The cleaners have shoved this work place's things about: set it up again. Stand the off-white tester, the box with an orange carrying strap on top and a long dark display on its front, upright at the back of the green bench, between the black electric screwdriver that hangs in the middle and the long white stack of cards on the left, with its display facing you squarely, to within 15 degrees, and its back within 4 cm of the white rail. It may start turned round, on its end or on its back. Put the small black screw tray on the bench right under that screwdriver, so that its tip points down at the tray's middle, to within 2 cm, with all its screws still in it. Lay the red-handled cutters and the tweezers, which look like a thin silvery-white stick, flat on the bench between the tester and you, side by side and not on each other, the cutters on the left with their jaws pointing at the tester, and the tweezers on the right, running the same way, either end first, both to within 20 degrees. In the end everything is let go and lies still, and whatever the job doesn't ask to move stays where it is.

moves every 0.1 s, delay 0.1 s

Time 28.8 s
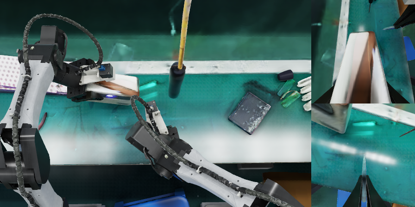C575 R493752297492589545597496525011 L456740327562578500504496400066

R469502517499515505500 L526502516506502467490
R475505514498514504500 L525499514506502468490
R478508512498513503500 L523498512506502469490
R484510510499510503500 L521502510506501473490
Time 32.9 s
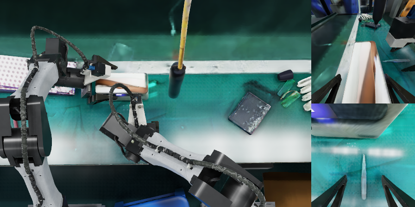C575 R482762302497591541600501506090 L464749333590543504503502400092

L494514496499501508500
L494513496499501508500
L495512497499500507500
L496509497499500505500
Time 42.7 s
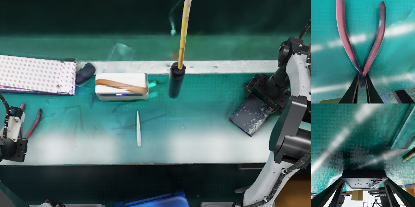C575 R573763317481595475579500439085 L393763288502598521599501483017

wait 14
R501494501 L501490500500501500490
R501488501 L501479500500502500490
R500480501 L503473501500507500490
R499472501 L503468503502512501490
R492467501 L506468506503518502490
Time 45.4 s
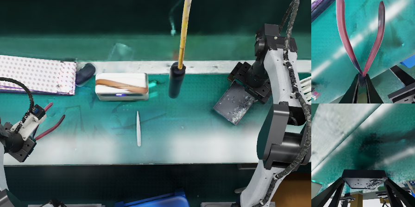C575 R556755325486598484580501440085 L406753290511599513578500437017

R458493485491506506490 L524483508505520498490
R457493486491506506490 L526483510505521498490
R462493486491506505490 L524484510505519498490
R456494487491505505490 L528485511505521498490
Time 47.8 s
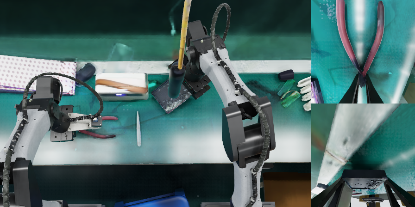C575 R514760332477597492565509424085 L433763301517598502505501400016

R496510476487499501490 L507500500500503496490
R496508476487499501490 L507499500500503497490
R496507477488499501490 L507499499500503497490
R496508477488499501490 L507499499500503497490
R496507477488499501490 L507499499500503497490
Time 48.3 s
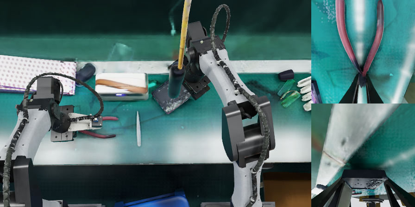C575 R514761331476597491565509424085 L433763301518598502505502400016

R498507477488499500490 L507499499500502497490
R500505480490499499490 L505499499500501497490
R502502484492499499490 L503499499
R502500487494500499490 L503499499
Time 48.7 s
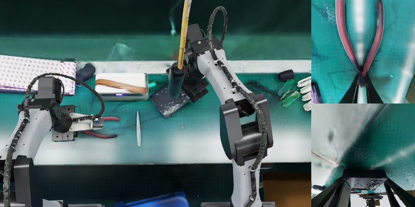C575 R513762328476596484565504424085 L434763301519598503503502400016

R502498492496500499490 L502499499
R502498493497500499490
R501499498
R500499502
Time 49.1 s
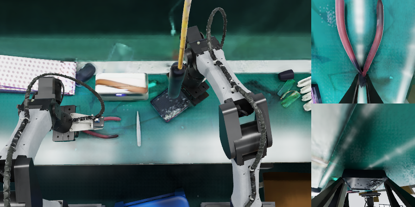C575 R513762325477595480565500424085 L435763301521598503503502400016

R500499504
R500499504
R500499504
R500499503
R500499503
R500499503
R500499503
R500499503
R500499502
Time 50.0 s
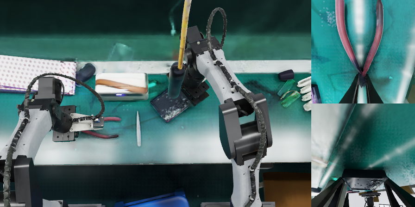C575 R513762325477595480565500424085 L435763301521598502503502400016

R500499502
hold
hold
hold
R500499501500500500514 L499499500500500501540
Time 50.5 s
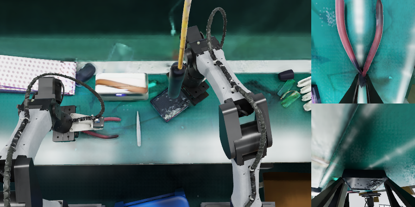C575 R513762325477595481565501424085 L435763300521598502503501400016

R500499500500500500509 L499499500500500501540
R500499500500500500508 L499499501500500501533
L499499501501500501506
hold
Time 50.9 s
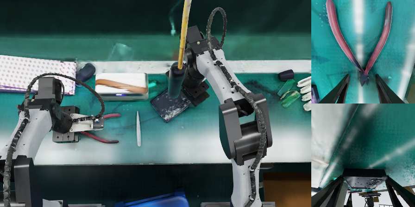C575 R513762325477595481565501424093 L435763300521598501503501400059

hold
hold
hold
R504492504
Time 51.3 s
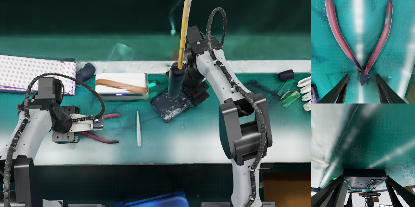C575 R513762325477595481565501424093 L435763300520598501503501400059

R508484507
R515473508501498501500 L500497501
R523468506501496501500 L500496501
R533469496503490501500 L500490501
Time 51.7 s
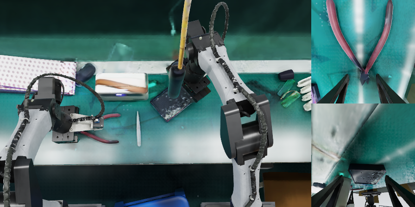C575 R515756329476595483565503424093 L435762300520598502503502400059

R537468487505485502500 L499485500
R528474484505486502500 L499485500
R526480477507482502500 L499484500500497499500
R525488471509479502500 L499484498499494498500
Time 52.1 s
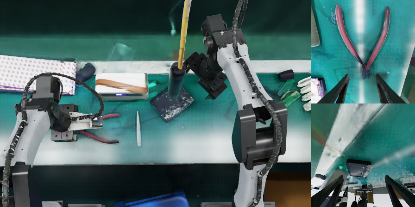C575 R525748327474596486573509432093 L435758301520598504503504400059

R525494464510476503500 L498482498500490497500
R524494467514475504500 L498479500501487496500
R519496469517474505500 L497478501501484495500
R513499468518474505500 L499478502501483495500
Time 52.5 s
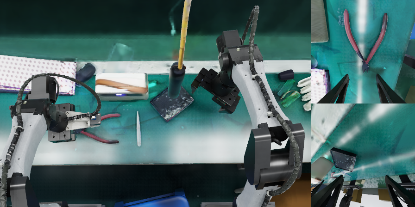C575 R533747314474595487585517450093 L433753301520598508511506401059

R505502467518473505500 L499476503502482494500
R499502468517473506500 L499475503502481493500
R491502469517474507500 L497472504502480493500
R485503470517474507500 L497471505502480492500
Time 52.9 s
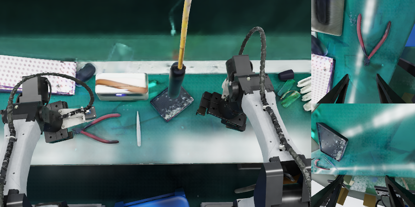C575 R535747301471596493593526474093 L432746302521597515527509404059

R477502471517475507500 L497470505502480492500
R469501473517474508500 L497470504502480492500
R475500485513481506500 L500478503501485493500
R472500488512483506500 L499478503501486494500
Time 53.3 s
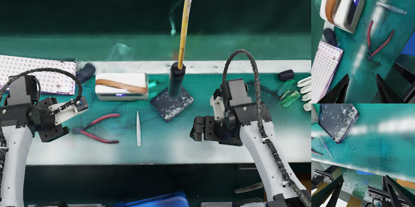C575 R529748290467594497594533501093 L430737303521595523544512411059

R467501488513483506500 L498477504501485494500
R470501487511485506500 L498479505501487494500
R467499490511486507500 L497477506502486494500
R463497494511486507500 L497476505502486494500
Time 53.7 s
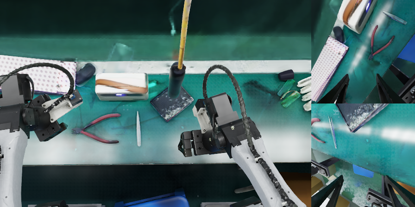C575 R521748286464593500592536519093 L428731304520594526554512417059

R463499493510487506500 L497478505502487494500
R459498495510487506500 L497476505503487494500
R458497498511488507500 L497476505503486494500
R458497500511489506500 L497476506503486494500
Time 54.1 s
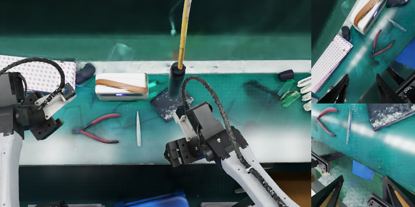C575 R509747282459591501585538538093 L427725304519593531564512424059

R456497503511489506500 L497475507503486494500
R455497507511489505500 L496476507503487494500
R453496510512489505500 L495476507503487494500
R449491515514489507500 L495476506503486494500
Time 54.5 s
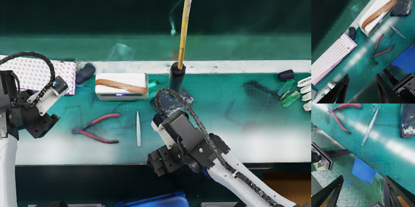C575 R496748279456590499577538552093 L425718305518592535573512432059

R448489518515489508500 L496476506503486494500
R447489519514489508500 L496476506504486494500
R446489520514488507500 L495476506504486495500
R446489521515486507500 L495476507504486495500
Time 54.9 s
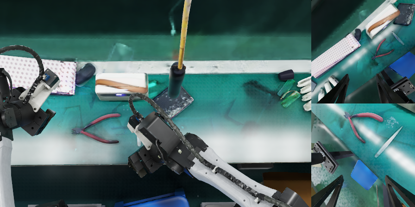C575 R482746281452588501568536564093 L423712306516591539581511442059

R447489521515486508500 L495476507504486495500
R448491521515485508500 L493477507504486495500
R448492521515484507500 L492478507503485496500
R450492521515485507500 L492478507503486496500
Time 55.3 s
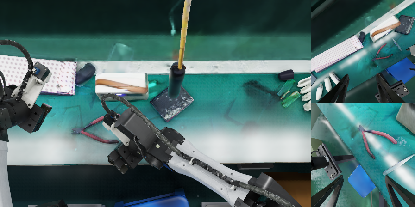C575 R467745285448585502556532576093 L422705307514589544587510452059

R450493522516484507500 L492478507503485496500
R451494523516483508500 L491480507503484496500
R457495521515484507500 L491484507502485497500
R457497521515482507500 L490483508503484497500
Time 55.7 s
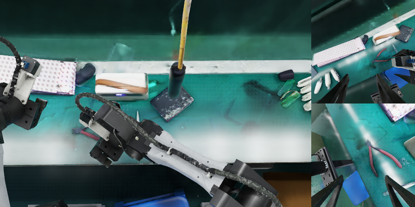C575 R454745291444583503543525587093 L421699308511587548592508463059

R455498521516480508500 L489482509503483497500
R462498516513483507500 L491486508503486497500
R465501515513481507500 L491487508503486497500
R469502514513481507500 L492489508502486497500
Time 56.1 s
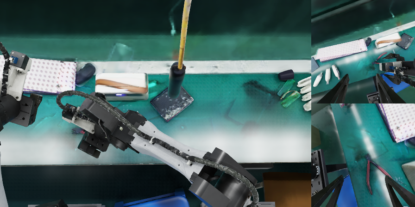C575 R444746297442581503529517594093 L419694309507586551596507475059

R471501513512483507500 L493489508502488498500
R476505512511484507500 L493489509503489498500
R479505511510485507500 L493491509502489498500
R479504512510486507500 L493492509502490498500
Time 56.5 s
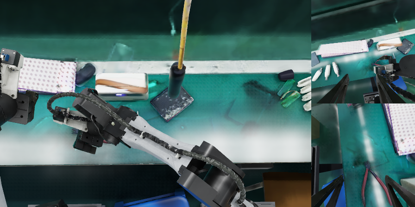C575 R438748299439580501513509599093 L418691309503585553599505485059

R482505511509489507500 L494492509502491499500
R485504511507491507500 L495495509502493499500
R488505510506493506500 L495496509502494499500
R489505510505494506500 L495496510502495499500
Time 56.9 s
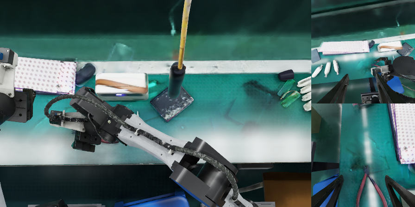C575 R435751300438578499504504600093 L417689309501584554599505491059

R489506510505495506500 L496495510502495499500
R489505510505495506500 L495494510502495500500
R490503509504496505500 L496496510502496500500
R491502508503497505500 L497498509501497500500
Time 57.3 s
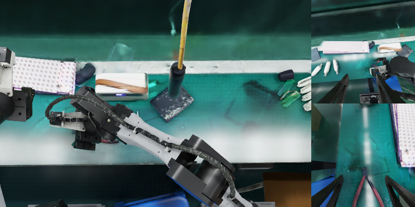C575 R434753301437578499501502600093 L417688309500584555600504494059

R492500507502498505500 L497499509
R491498507502498505500 L497499509
R492498507502498505500 L497498510
R492498507502499505500 L497498508
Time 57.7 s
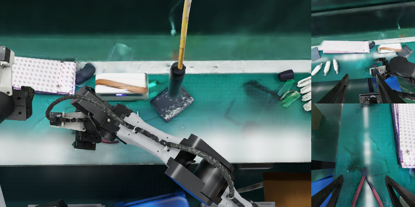C575 R434753301436577499499501600093 L416688310500584554600503495059

R494499506502499504500 L498498506
R495499504501499503500 L499497504
R497499502 L499497503
L500498502
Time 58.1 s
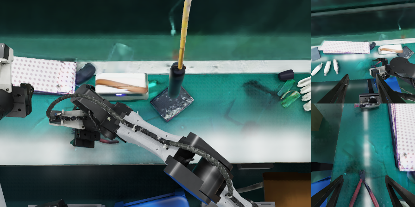C575 R432753303434575499498500600093 L416688311499584555600504496059

hold
hold
hold
hold
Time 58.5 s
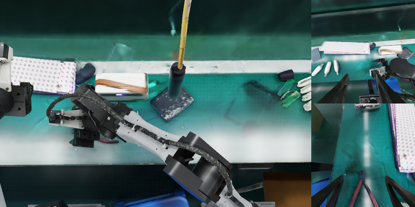C575 R432752303433575499498500600093 L416688311499583556600504496059

R504508497500498499460
R506515495500496499460
R507516495500496499472
R508521494499497498493
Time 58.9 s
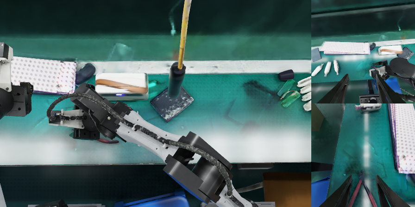C575 R432753303433574498496498600050 L416688311499583556600504496059

R507524493499498498500
R506523494
R506522494
R505517495
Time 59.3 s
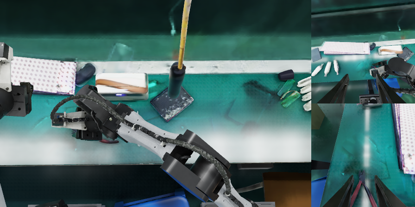C575 R432757302433574497494498600047 L416688311499583556600504496059

R505515495
R505516495
R506519495
R506519494498499498500
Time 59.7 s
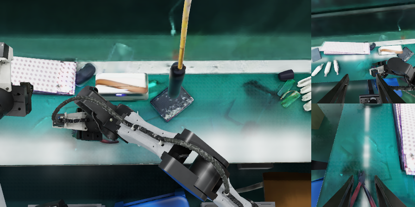C575 R432759303432574498494498600047 L416688311499583556600504496059

R506516494498499497500
R506512494498500498500
R506510495
R506509495
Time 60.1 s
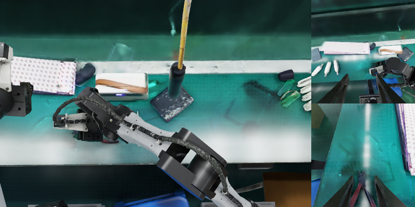C575 R432761302432574497494498600047 L416688311499583556600504496059

R507509495498500498500
R506508495498500498500
R503504497
R501501499
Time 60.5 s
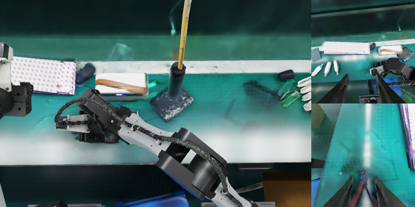C575 R434763301434575496493499600047 L416688311499583556600504496059

hold
hold
R501500499500500499460
R501501499500500499460
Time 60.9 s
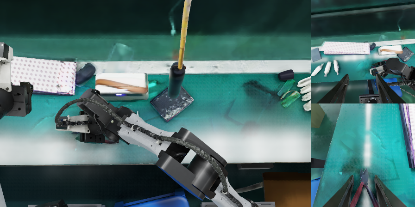C575 R434763301434575496493499600027 L416688311499583556600504496059

R501500500500500499474
R501500500500500499483
R501500500500500500483
R500500500500500500483
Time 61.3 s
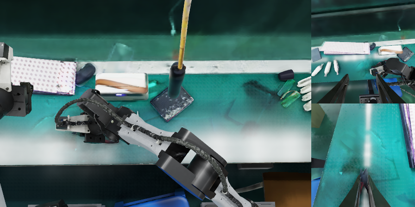C575 R434763301434575496493500600018 L416688311499583556600504496059

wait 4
R501490500500501500490
R501480500500502500490
R503475501500507500490
R504471502500512500490
R505468505501517501490
R505467508502521502490
R505468509503524503490
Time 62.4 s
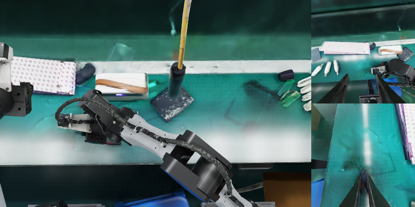C575 R438760302437577502506503600018 L416688311499583556600504496059

R504468510504526504490
R505468513505528504490
R505466516505529505490
R507466518506530506490
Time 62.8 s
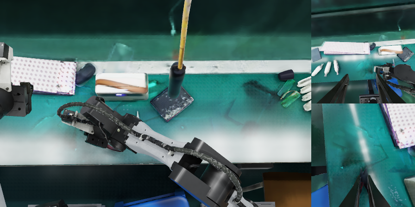C575 R443758303441579516529503596018 L416688311499583556600504496059

R509467518506530506490
R510469518506530506490
R510470518506530506490
R512472518506530506490
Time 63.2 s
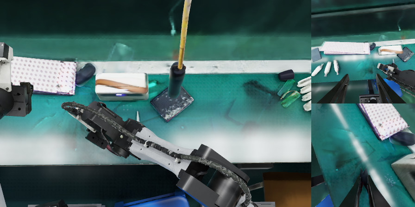C575 R448755306448580531553502585018 L416688311499583556600504496059

R514474517506531506490
R515476516506531505490
R517478515506531504490
R518480515505531504490
